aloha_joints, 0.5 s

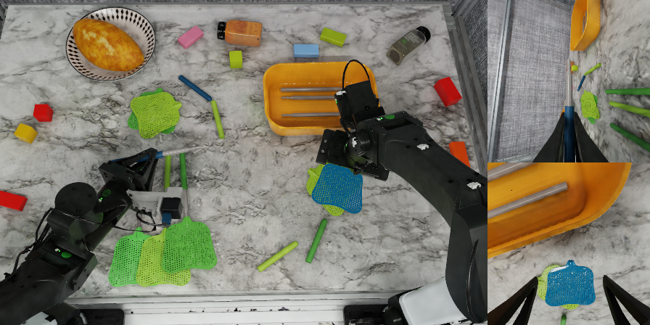R joints 15 95 57 -41 7 32, 318 -239 51, 22 -7 -97, -30 -95 0, 91. L joints -25 64 10 40 5 79, 291 148 142, 83 -50 -24, -31 -5 -95, 12. Camera 6 -4 850, 36 -2 -93, -2 -100 2
[-0.442, 1.116, 0.170, 0.698, 0.089, 1.386, 0.13, 0.260, 1.660, 1.003, -0.708, 0.120, 0.559, 0.99]

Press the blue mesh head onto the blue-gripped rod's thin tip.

[-0.443, 1.116, 0.170, 0.698, 0.089, 1.386, 0.00, 0.252, 1.662, 0.948, -0.642, 0.101, 0.572, 1.00]
